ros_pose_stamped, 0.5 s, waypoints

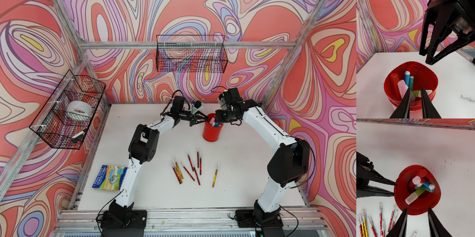R 439 -164 203, 48 15 -87, 17 -98 -8, 30. L 466 -98 169, -9 -98 -15, -100 8 5, 15. Camera -115 65 881, 63 -1 -77, -1 -100 0
right_pose: {position: {x: 0.4388, y: -0.1638, z: 0.2030}, orientation: {x: -0.963, y: -0.073, z: -0.251, w: 0.061}}
right_gripper: {position: 0.0303}
left_pose: {position: {x: 0.4661, y: -0.0982, z: 0.1692}, orientation: {x: 0.525, y: -0.546, z: 0.428, w: 0.493}}
left_gripper: {position: 0.0146}

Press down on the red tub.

right_pose: {position: {x: 0.4781, y: -0.1535, z: 0.1832}, orientation: {x: -0.951, y: 0.264, z: -0.142, w: 0.079}}
right_gripper: {position: 0.0289}
left_pose: {position: {x: 0.4464, y: -0.1069, z: 0.1658}, orientation: {x: 0.513, y: -0.549, z: 0.441, w: 0.490}}
left_gripper: {position: 0.0144}
